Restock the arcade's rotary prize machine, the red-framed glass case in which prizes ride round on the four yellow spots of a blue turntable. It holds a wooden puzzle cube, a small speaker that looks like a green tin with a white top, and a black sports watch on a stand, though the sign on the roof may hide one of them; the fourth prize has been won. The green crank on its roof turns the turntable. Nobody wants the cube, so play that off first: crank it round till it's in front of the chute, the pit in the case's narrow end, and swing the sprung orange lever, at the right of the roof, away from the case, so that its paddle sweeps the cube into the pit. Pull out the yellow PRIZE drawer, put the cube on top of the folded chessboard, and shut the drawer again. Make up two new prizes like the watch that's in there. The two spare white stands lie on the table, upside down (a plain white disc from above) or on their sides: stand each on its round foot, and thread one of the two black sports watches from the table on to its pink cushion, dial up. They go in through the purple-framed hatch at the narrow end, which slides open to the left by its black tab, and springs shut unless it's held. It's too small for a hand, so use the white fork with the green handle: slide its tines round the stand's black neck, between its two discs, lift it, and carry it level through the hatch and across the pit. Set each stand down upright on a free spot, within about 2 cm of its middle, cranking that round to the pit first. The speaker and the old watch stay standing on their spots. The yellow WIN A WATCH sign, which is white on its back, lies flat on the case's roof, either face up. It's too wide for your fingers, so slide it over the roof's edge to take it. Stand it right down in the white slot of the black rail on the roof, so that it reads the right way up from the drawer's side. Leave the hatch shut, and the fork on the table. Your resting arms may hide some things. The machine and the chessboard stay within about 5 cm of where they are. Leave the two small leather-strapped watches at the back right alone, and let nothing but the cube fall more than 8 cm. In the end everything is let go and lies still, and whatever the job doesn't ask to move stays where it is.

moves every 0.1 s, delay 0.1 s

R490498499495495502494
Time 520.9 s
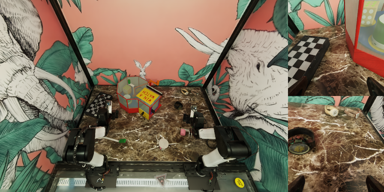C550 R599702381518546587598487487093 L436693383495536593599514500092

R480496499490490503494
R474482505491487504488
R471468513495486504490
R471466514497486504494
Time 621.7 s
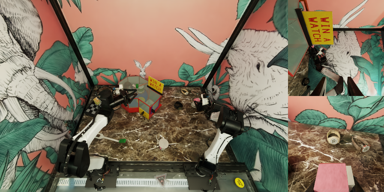C550 R617700414473531591596503527043 L488632375582504557502400503032

R502488506508501500490
R501490505507501499490
R500491504507500499490
R500489504506500499490
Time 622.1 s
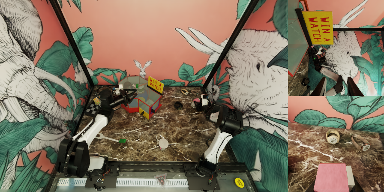C550 R617702414473531591596504527043 L488632375582504557502400503032

R501486505507500499490
R501486504506500499490
R500486504506500499490
R500486504506500500490
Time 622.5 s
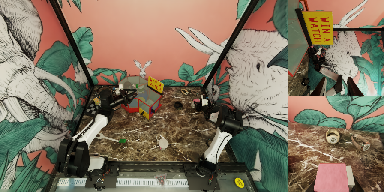C550 R617702414473530592596503527043 L488632375582504557502400503032

R500486504506500499490
R500486504506500499490
R500487504505500499490
R500489503504500499490
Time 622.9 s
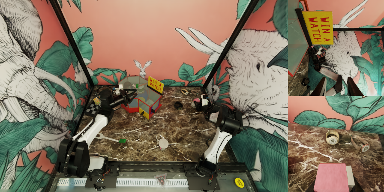C550 R617701415474528592596502527043 L488632375582504557502400503032

R500491502503500500490
R500493501
R500495501
R499497500
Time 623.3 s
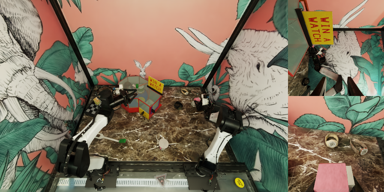C550 R617699415474526593596502526043 L488632375582504557502400503032

R500497500
R500498500
R500498500
R499498500
R499498500
R500498500
R500498500
hold
R499498500
hold
R501504499502500499490
R502509498503501498490
R501513497
R501518497501501499490
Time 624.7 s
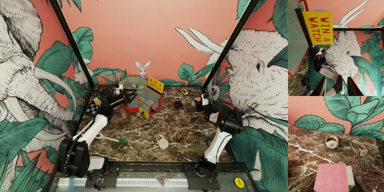C550 R617698415474523594596500527043 L488632375582504557502400503032

R502519498
R501518499
R502515499
R502514499
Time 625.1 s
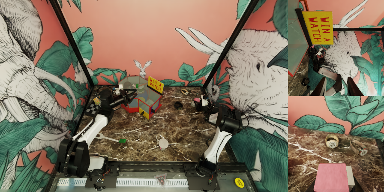C550 R617699414474522594596499527043 L488632375582504557502400503032

R502514499498501501532
R502515499498501501532
R501514499497501501521
R501511498
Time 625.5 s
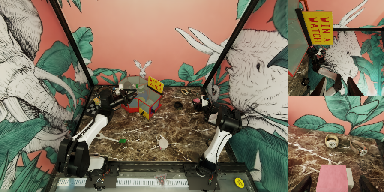C550 R617702414474523594596499527073 L488632375582504557502400503032

R501506499
R501504499
R504503486498500501500
R506501473497500501500
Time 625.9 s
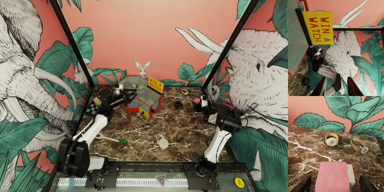C550 R617703414475524594597500526073 L488632375582504557502400503032

R504502462492502503500
R501493460490503504500
R484479470490502503507
R471477476488501503507
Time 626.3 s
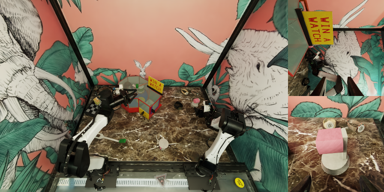C550 R619706399478535591598509519078 L488632375582504557502400503032

R464482482487501503505
R458490485485501503508
R457497487483502503507
R457500488482503502500
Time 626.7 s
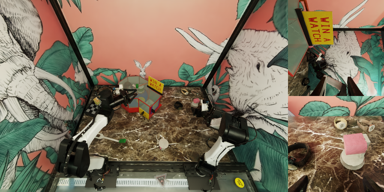C550 R605702396476545586597513520086 L488632375582504557502400503032

R457502493483502501506
R461503497485502499506
R466502502487502499500
R473496505491502498500
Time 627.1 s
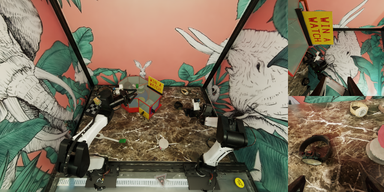C550 R592706394475558578597517519091 L488632375582504557502400503032

R480492508494502498500
R485493509496501498500
R487493509
R488494509498500499500
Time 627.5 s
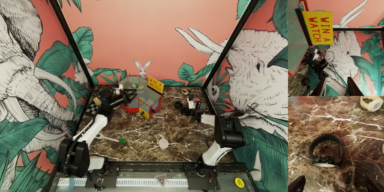C550 R586705396476562575597516518091 L488632375582504557502400503032

R489497507
R490497507
R490496507499499499500
R489495508
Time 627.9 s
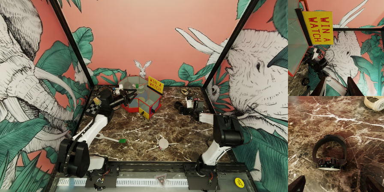C550 R584707397477564573597516517091 L488632375582504557502400503032

R490493509
R492493507
R495493505
R496493505
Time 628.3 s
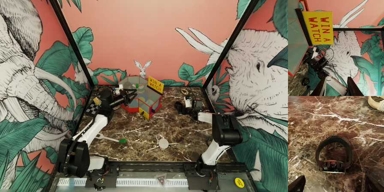C550 R582707398476565572597515518091 L488632375582504557502400503032

R496493505
R496493505
R496492505
R497493504
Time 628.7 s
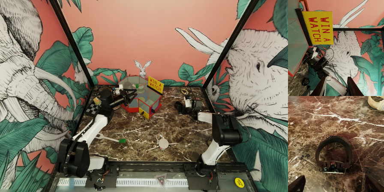C550 R581706399476565573597515518091 L488632375582504557502400503032

R498496502
R499498500
hold
hold
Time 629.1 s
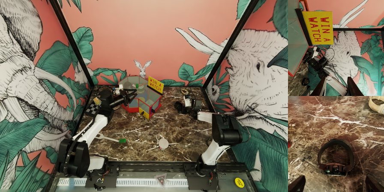C550 R581706399476565572597515518091 L488632375582504557502400503032

R500498501
R500497501
R501498501
R500498501
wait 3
R498503509501505501500
R496508518501510502500
R493516524501509502500
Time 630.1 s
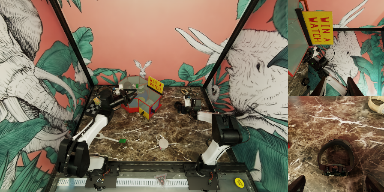C550 R580705401478564574598516515091 L488632375582504557502400503032

R493524525499508502500
R497522519499506501500
R500515515500504500500
R501509511
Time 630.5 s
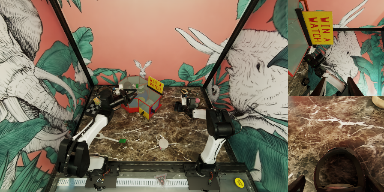C550 R578712406481565573598517510091 L488632375582504557502400503032

R500508510
R500508506
R500507503
R500506502
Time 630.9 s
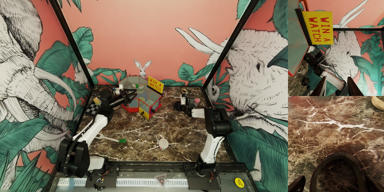C550 R578713408482565574598517509091 L488632375582504557502400503032

R500505502
R500505502500500500469
R500505501500500500469
R500505500500500500482
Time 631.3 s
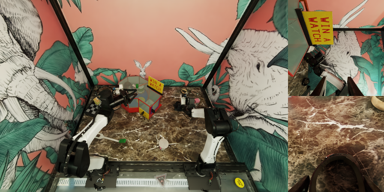C550 R578713409482564575598517509071 L488632375582504557502400503032

R500505499499500500490
R500505498499500500490
R500505498499500500490
R500498493496499499490
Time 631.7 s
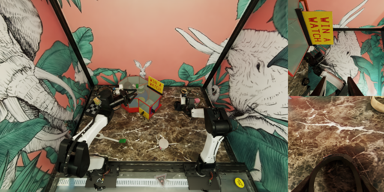C550 R578713410482563575598517509071 L488632375582504557502400503032

R499491488493497498490
R501486487491494495490
R503481486490491492490
R506481489491486488490
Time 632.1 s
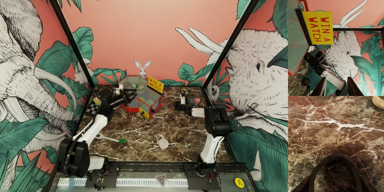C550 R578713407482571568598513512071 L488632375582504557502400503032

R509481492492483485490
R511481495493481484490
R513482496492480483490
R513485495492479483490
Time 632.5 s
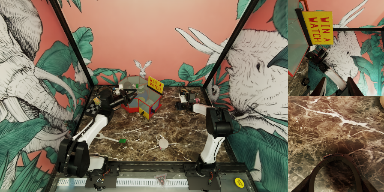C550 R580708408483578560596500527071 L488632375582504557502400503032

R512491493490479483490
R512499490488479482490
R514503489487479482490
R515501489487479481490
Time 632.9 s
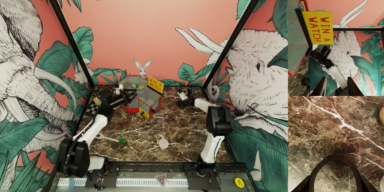C550 R582707409485584552589489543071 L488632375582504557502400503032

R517498490488480481490
R517496490488480481490
R517497490488480481490
R517497489487480481490
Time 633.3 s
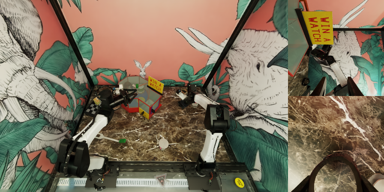C550 R586707409493591540575478562071 L488632375582504557502400503032

R518498489487480481490
R518497488486480481490
R518497488486480481490
R517496488486481481490
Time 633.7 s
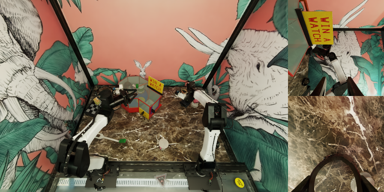C550 R589706410502595532561473575071 L488632375582504557502400503032

R518496488486481481490
R516496488486480481490
R515495489486480481490
R514495489486480481490
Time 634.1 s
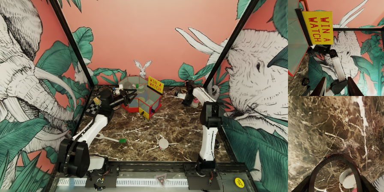C550 R593706410514596525542472586071 L488632375582504557502400503032

R515495489486480480490
R516494489486480480490
R516494489486480480490
R516493491486480480490
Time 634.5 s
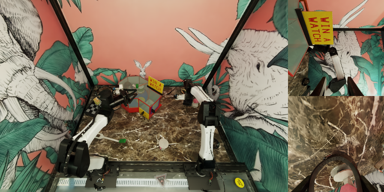C550 R597706411528594520518475595071 L488632375582504557502400503032

R517493491486480480490
R516492492486480480490
R516492492486481480490
R513492492488485484490
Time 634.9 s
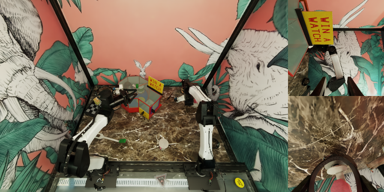C550 R600706411540590518498482598071 L488632375582504557502400503032

R513493492488486484490
R514493492488485483490
R513494492487485484490
R511495491487486485490
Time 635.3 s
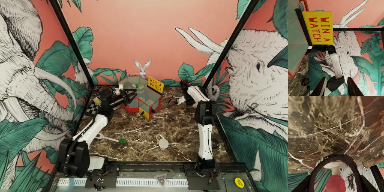C550 R602706411548586517485489598071 L488632375582504557502400503032

R509497491490490489490
R508497491492494492490
R507497491494496494490
R506497490494498495490
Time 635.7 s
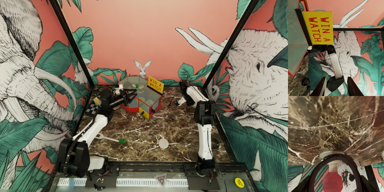C550 R603706411553583518477494597071 L488632375582504557502400503032

R505498490494498496490
R505498489494499496490
R504498490495499497490
R503499491496499498490
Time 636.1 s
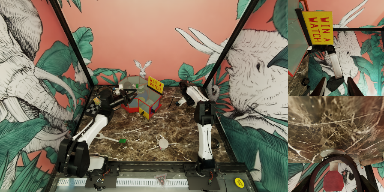C550 R604706409555582515476498597070 L488632375582504557502400503032

R502499494
R501497497
R500495500
R500495501
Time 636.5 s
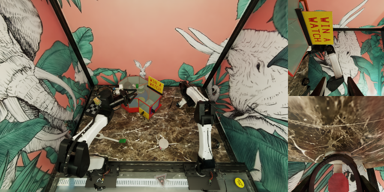C550 R604707408555582513475501597070 L488632375582504557502400503032

R500495501
R500495501
R500495501
R500495501
R500495501
R500495501
R500496501
R500498501
hold
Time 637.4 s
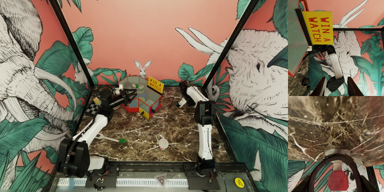C550 R604705408555582514475500597070 L488632375582504557502400503032

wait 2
R501501501498500503490
R502501500496500505490
R505500504497500506490
R506502507498501506490
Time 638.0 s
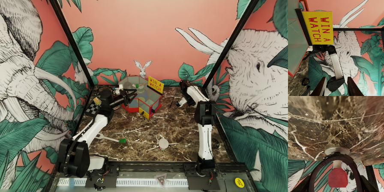C550 R603702409553583515475498597070 L488632375582504557502400503032

R508509505496501505490
R508516504495500504490
R507522501494499503490
R506524500494499502490
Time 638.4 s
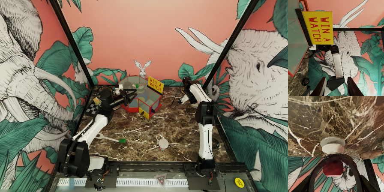C550 R607700411551584516476496597070 L488632375582504557502400503032

R507522501494499502490
R508522502495499502490
R509521503495499502490
R511519504496499501490
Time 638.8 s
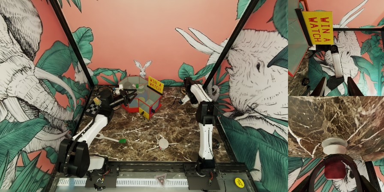C550 R609701410551585514476498597070 L488632375582504557502400503032

R512518505497500501490
R512518506497500501490
R511518507497500501490
R510517506497500502490
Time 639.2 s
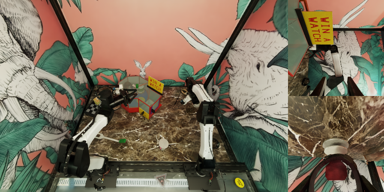C550 R612701411551585514476499597070 L488632375582504557502400503032

R509518505497500502490
R509518504497500502490
R509518503497500501490
R506518503497499501490
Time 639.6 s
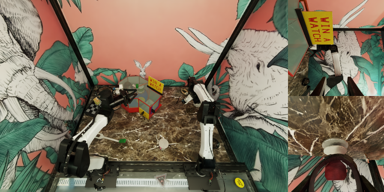C550 R615701412551585514476499597070 L488632375582504557502400503032

R504518503497499502490
R502518503497499502490
R501518503497500502490
R501518503
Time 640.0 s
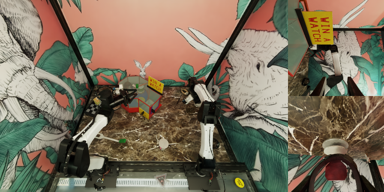C550 R616701412551585514476499597070 L488632375582504557502400503032

R501518503
R501516501
R500510500
R500502501
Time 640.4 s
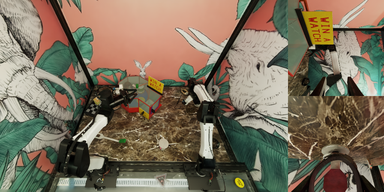C550 R616706412550586512476501597070 L488632375582504557502400503032

hold
hold
hold
hold
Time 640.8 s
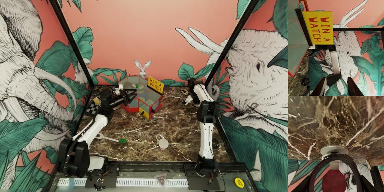C550 R616706413550586512476501597070 L488632375582504557502400503032

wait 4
R496500497500501500490
R492500496500503500490
R490500494499504500490
R492499494499504500490
R490499496500503499490
R488500498
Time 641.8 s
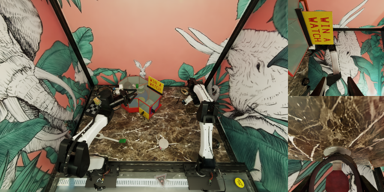C550 R615705411549586509479501598070 L488632375582504557502400503032

R487500499
R488499499501502499490
R492499500
R496499499
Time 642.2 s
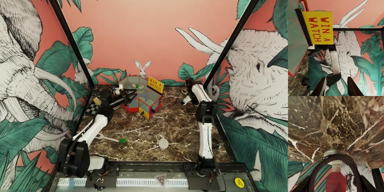C550 R612706411549587509479501598070 L488632375582504557502400503032

R498499500
R498499499
R498499499
R498499499
